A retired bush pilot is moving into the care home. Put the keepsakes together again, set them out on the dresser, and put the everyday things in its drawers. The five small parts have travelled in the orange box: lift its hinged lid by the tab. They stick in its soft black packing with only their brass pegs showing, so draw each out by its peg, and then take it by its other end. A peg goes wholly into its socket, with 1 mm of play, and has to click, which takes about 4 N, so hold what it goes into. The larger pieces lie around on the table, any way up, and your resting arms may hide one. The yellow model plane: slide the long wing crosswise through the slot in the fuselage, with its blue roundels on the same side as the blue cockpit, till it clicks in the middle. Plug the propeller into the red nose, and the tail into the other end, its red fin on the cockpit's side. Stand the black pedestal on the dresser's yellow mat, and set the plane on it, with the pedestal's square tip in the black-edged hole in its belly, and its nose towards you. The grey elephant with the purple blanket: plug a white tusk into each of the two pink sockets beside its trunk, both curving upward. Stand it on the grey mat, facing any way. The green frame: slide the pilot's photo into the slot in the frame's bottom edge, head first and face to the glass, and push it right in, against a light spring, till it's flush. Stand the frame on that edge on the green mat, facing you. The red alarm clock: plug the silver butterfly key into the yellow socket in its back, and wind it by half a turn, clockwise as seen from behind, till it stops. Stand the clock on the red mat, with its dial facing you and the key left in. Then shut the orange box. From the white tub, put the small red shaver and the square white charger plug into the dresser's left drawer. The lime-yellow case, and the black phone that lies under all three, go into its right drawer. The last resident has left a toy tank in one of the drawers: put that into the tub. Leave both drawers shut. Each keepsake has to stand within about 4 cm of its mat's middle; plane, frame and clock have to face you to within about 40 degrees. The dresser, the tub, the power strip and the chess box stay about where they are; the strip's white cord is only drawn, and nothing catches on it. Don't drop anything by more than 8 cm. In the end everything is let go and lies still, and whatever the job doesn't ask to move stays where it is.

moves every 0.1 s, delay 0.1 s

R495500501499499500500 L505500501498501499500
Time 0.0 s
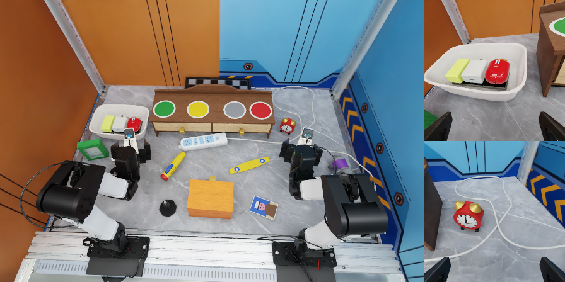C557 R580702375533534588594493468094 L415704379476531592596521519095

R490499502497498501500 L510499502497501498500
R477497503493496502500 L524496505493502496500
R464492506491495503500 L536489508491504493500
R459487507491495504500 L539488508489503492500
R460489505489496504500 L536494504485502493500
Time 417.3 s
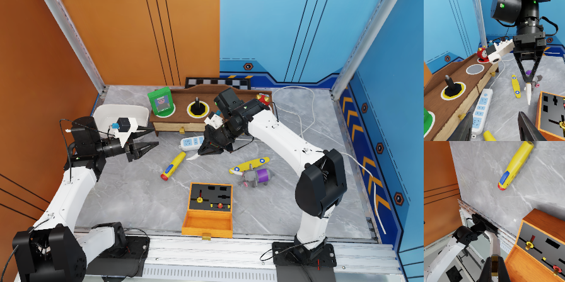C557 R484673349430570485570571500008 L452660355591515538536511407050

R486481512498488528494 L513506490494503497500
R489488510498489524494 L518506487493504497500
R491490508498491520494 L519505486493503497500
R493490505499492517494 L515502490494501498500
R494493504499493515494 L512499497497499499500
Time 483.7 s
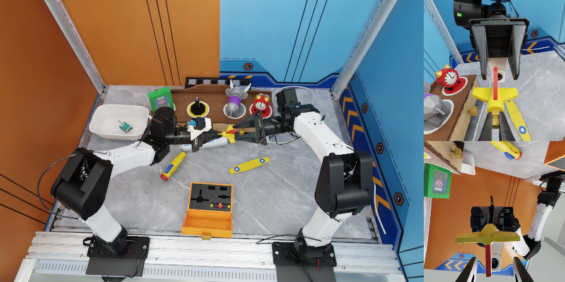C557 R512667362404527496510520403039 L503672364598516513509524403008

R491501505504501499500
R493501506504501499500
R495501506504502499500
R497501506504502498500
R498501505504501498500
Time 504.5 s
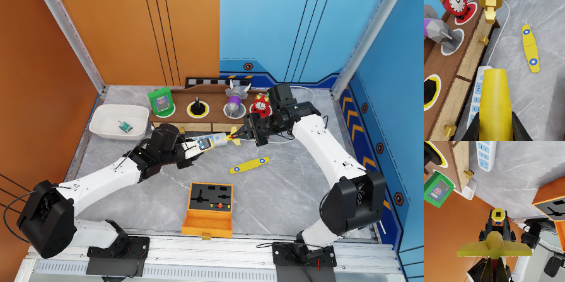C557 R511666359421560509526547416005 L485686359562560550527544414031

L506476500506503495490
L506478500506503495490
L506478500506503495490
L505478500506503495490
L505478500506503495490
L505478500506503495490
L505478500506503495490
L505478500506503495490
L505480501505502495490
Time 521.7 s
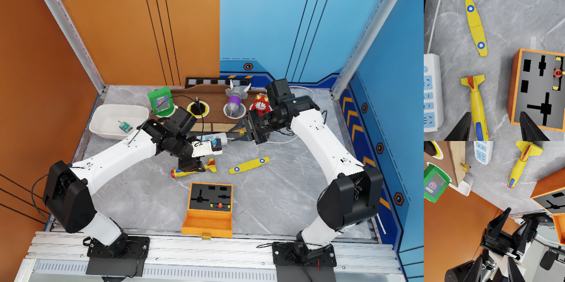C557 R510663358420560504530545416027 L488687343546588504504503400054

L495507468491498523500
L497506470494499522479
L501506467496500523479
L507506464497502524487
L509510461498503524500
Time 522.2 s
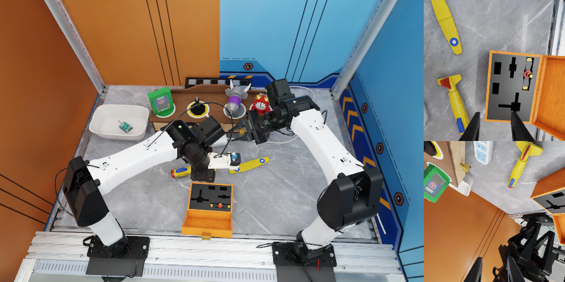C557 R510663358420560504530545416027 L495686330527596498498498400034

L502513466500501524500
L497514472501500523500
L493512479501499520500
L489514487501498516500
L486516493502497513500
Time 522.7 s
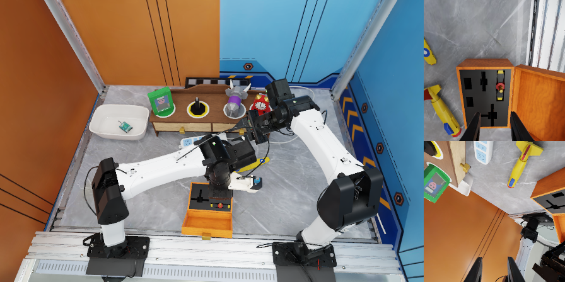C557 R510663358420560504530545416027 L503689317510599497491498400033

L486517495502498511500
L487519495501498511500
L488520495501499510500
L489520495501499510500
L489520497501499509500
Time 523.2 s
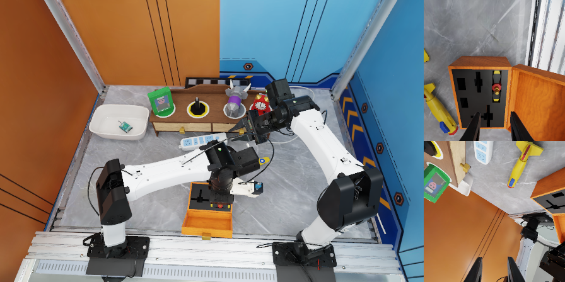C557 R510663358420560504530545416027 L503691316505600499493499400033

L489519498500499509500
L488517499500499508500
L488514499500499508500
L487511498501499508500
L487510499501499508500
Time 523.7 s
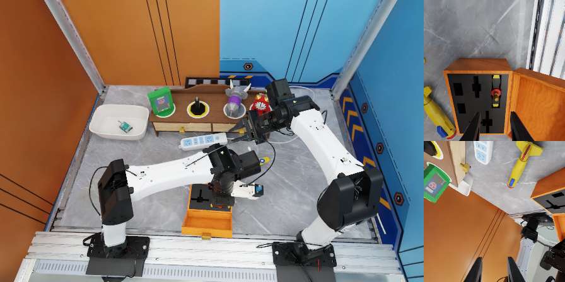C557 R510663358420560504530545416027 L503694316505600499493499400033

L487510498501499508500
L487510498500499508500
L487510498500499508500
L487510498500500508500
L487510498500500508500
L487510498500500508500
L487510498500500508500
L487510498500500508500
L487509498500500507500
L490506497500500506500
L493502498500500504500
L496500499
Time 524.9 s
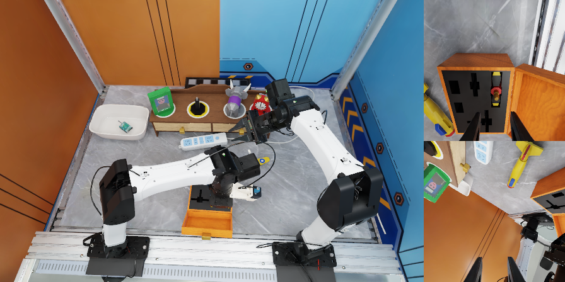C557 R510663358420560504530545416027 L501697316500600499493499400033

L497499499
L497499499
L498499499
L498499499
L498498499
L498498499
L498499499
L498499499
L498499499
L498498499
L498501499
L498503499
L497511499501500500500
L497517499
L499517500502501499500
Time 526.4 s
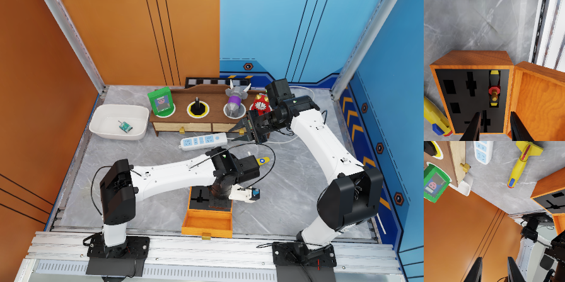C557 R510663358420560504530545416027 L499700315496600499492498400033

L504511502503500497500
L506507503503500496500
L506506503503500497500
L505505502502500497500
L504505502502500497500
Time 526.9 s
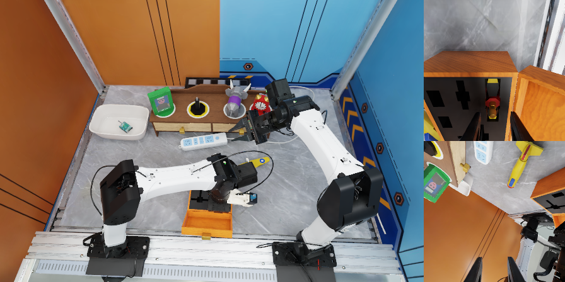C557 R510663358420560504530545416027 L499705314496600500492499400033

L503504501
L503503501
L503502502
L503502501
L502500501
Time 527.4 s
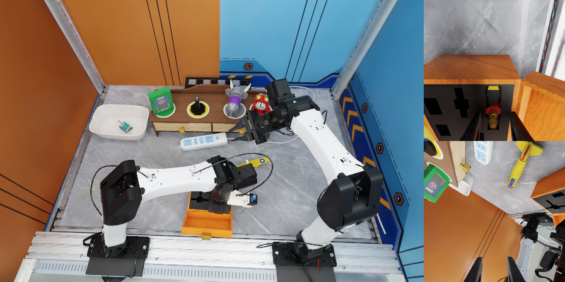C557 R510663358420560504530545416027 L499707315497600500491500400033

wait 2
L502501501
L502500501
hold
L500501501500500499468
L500500501500500499468
L500500498499500500486
L499500499500500500493
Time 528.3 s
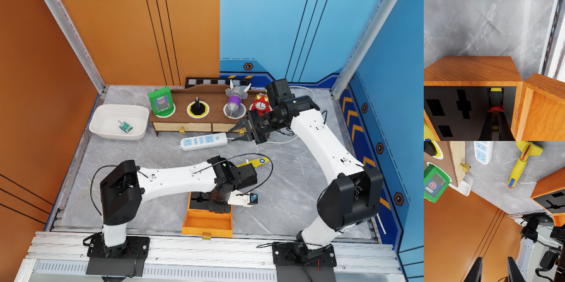C557 R510663358420560504530545416027 L500708315498600502492502400008

L499500500500500500493
L499500499500500500493
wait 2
R500499500505499502527 L499499499
R500498500509497503527
R500497501516495505515 L499492499
R500498502521493507500 L499485499
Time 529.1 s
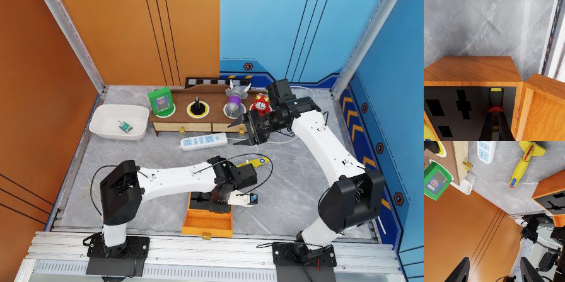C557 R510663358420559505530548417054 L500708315498600502492502400008

R500498503524492508500 L499474501499499499493
R499497504527491509500 L499463502498498497493
R497494505529491509500 L499460507496495491493
R497493505530491509500 L497459510493493484493
R496492505530491509500 L495459515492491479493
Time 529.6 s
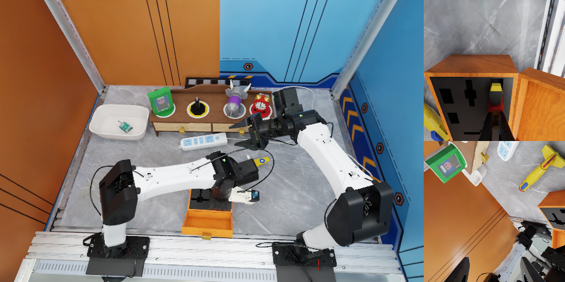C557 R511662357414550514531571437054 L500701316500600500493500400008

R497492505531491508500 L497460516491491475493
R496493505531491508500 L501464514491492473493
R496493505532491508500 L505466513491493471493
R496493505532492508500 L507466514492493470493
R497492505533492508500 L509464515493493469493
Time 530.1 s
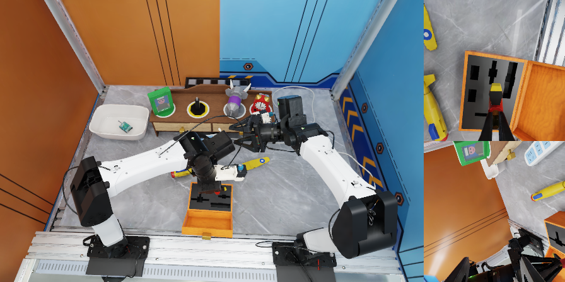C557 R510661357409538519530589466054 L496691324525597491509489401008

R497492504533492508500 L510462516494493468493
R497491504534492508500 L510462517494493467493
R497492503534492508500 L510461517494493467493
R498492503534493507500 L511461518494493467493
R499491502534493507500 L511459519494494466493
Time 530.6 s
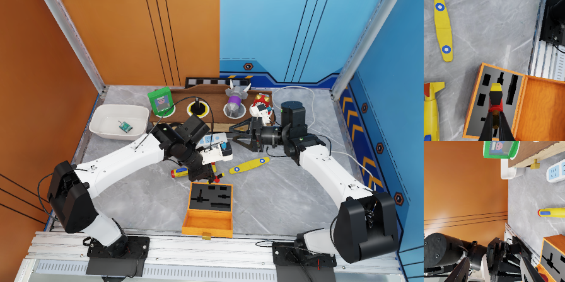C557 R510661358405524522525597499054 L495684331554584488518475405008

R499491502535493507500 L511458520494494466493
R498492502535494507500 L510456522494494466493
R498494502534494507500 L510453523495495465493
R498496502533494506500 L508450526496496465493
R498497503532495506500 L505447528496497464493
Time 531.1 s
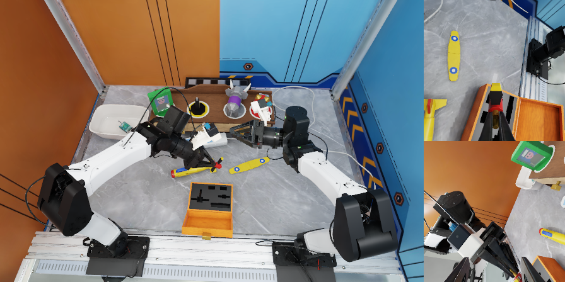C557 R510658358403510521517592536054 L496678340578561488520457412008

R498497502532496506500 L502444530497499465493
R498497501531496506500 L499444531498500465493
R499498500525497504500 L500453522500502473493
R499498499523498504500 L497461519500504477493
R499499499521499503500 L495464516501506480493
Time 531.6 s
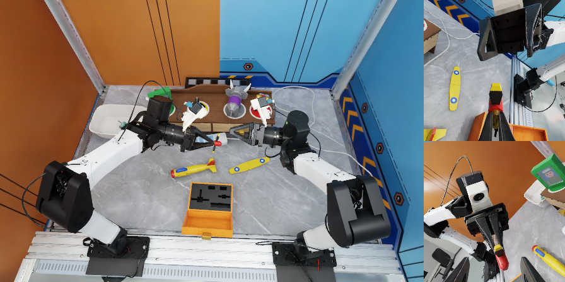C557 R509656358401499516510576565054 L496666352594532492512444418008

R499503500518499503500 L492467517501505481493
R499505501514499502500 L492471513502505484493
R494505501511500502500 L495476506503505488493
R491505501509500502500 L496479502505505491493
R489506501507500502500 L496482501505505493493
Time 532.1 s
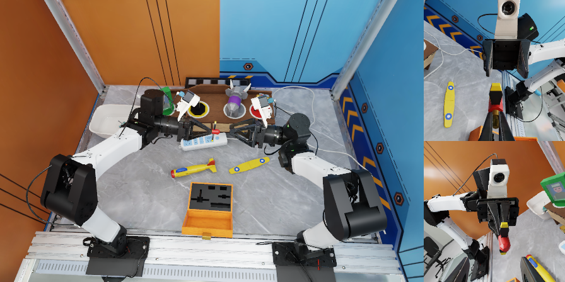C557 R508655358401494513506562578054 L495659358598516490502439421008

R489506502506501501500 L496486502504504494494
R488505504504502501500 L496489502504503495493
R488504505503503501500 L497489501504502496494
R488504507501503501500 L497490500505502497494
R490504508500503501500 L497491500505502497494
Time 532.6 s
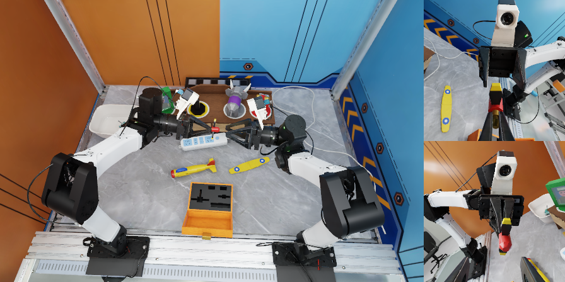C557 R505655356401493510504557582054 L494658359598513488499439421008

R492504509500503501500 L497491500505502497494
R494504508500503501500 L497491499505502497494
R495504507500503501500 L497491500505502497494
R496503507 L497491499505502497494
R496503507 L497491499504502497494
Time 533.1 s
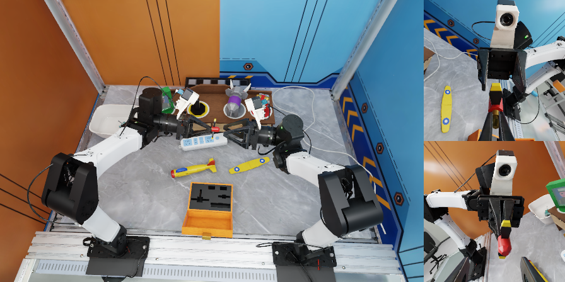C557 R504655357401493511505557582054 L494658359599513488499439421008

R496503506 L496491499504502497494
R496503506 L497491500504502497494
R496503506 L497491499505502497494
R496503506 L497491500505502497494
R496503506 L496491500505502497494
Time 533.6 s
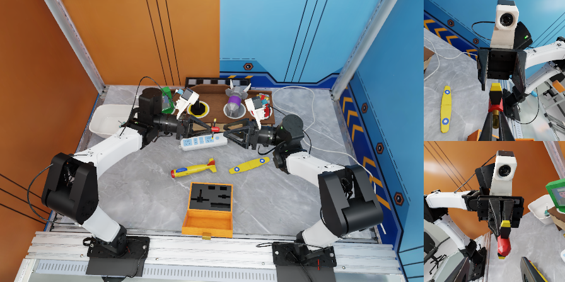C557 R504655357401493511505557582054 L494658359599513488498439421008

R497503505 L496491500505502498494
R498501504 L496491500505502498494
R500499502 L497491500505502498494
L497490500505502497494
L497490500505502497494
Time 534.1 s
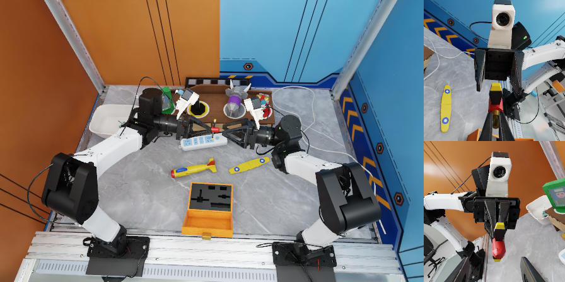C557 R503656358401492513506558582054 L494658359598513488499438421008

L497490500505502497494
L497490500505502497494
L497490500505502497494
L497490500505502497494
L497490500505502497494
L497490500505502497494
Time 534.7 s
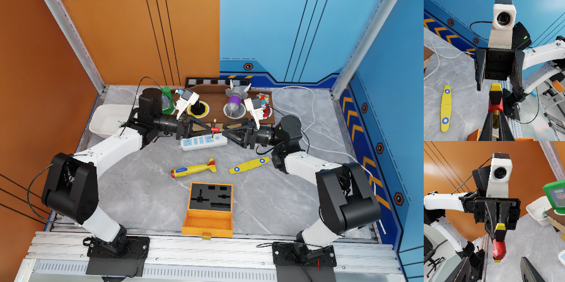C557 R503656358401492513506557582054 L494658359598513488498439421008

L497491500505502498494
L498493500504501498494
L499494500503501499494
L500494500503501499494
L500495500
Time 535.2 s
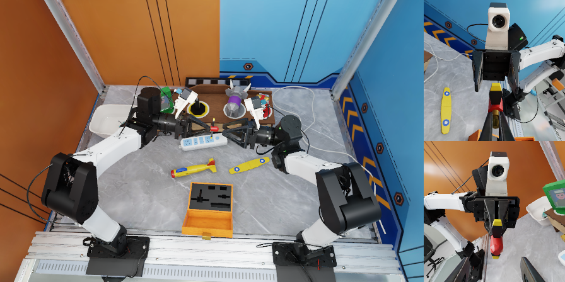C557 R503656358401492513506557582054 L494657359599511487496440420008

L500495501
L500495501
L500495501
L500495501
L500495501
L500495501
L500496501
L500496501
L500498501
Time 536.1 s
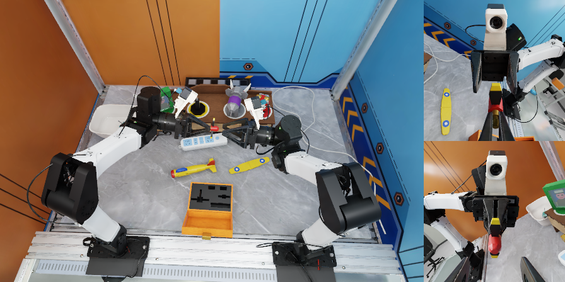C557 R503656359401492513506557582054 L494656358598511486495441419008

hold
hold
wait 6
R497499501
R495499501
R491498501499501501500
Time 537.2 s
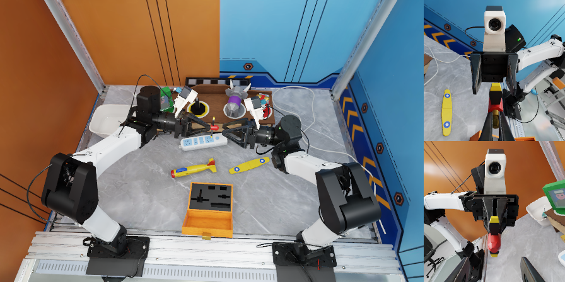C557 R503656359401492513506556582054 L494655359599511487495442418008

R489499501
R489499502
R490498503
R493499503
R493501503
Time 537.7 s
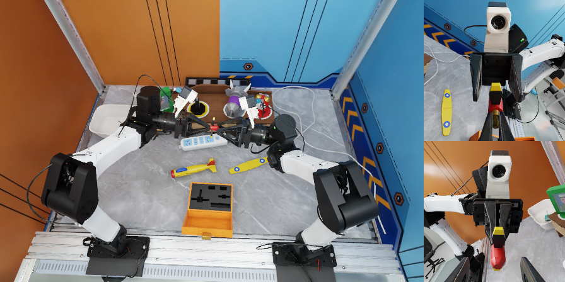C557 R499654359401490513505556583054 L494655359599511487495442419008

R493503503498501500500
R492503503
R495503502
R497501501
hold
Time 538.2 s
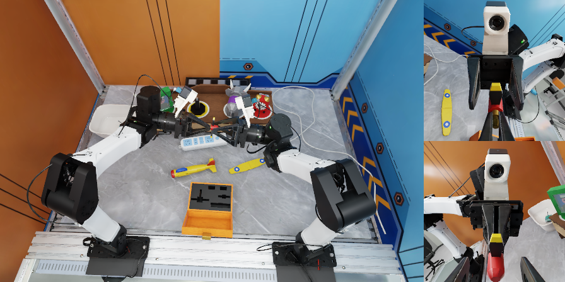C557 R496654359401490514506557582054 L494655359599511487495442419008

hold
hold
hold
R500501500499500500460
R500501500499500500460
